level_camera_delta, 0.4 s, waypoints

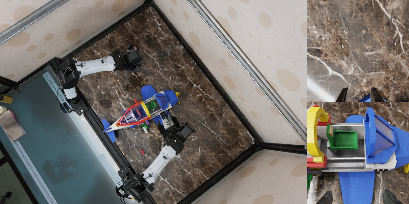R 63 1192 85, -31 72 62, 89 -2 46, 61. L -99 1254 399, 28 95 15, 96 -29 2, 27. Camera 1346, 0 99 15, 100 0 0

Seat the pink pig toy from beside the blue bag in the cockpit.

R433553395502498501473 L471497610501536529525
